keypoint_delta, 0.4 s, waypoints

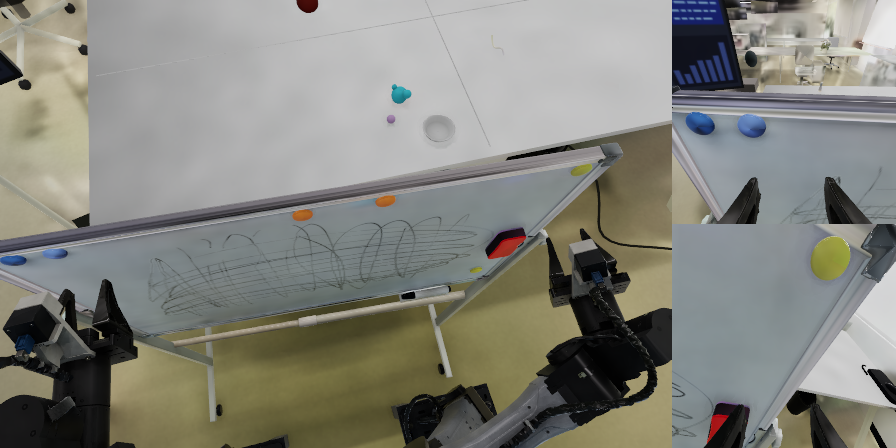R 360 625 236, -12 10 99, 90 -40 15, 46. L -315 540 132, -24 14 96, 97 -2 25, 46. Camera 1142, 0 92 39, 100 0 0

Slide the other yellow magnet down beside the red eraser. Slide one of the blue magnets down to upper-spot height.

R499437518513505503495491500 L447498507528495500517493511
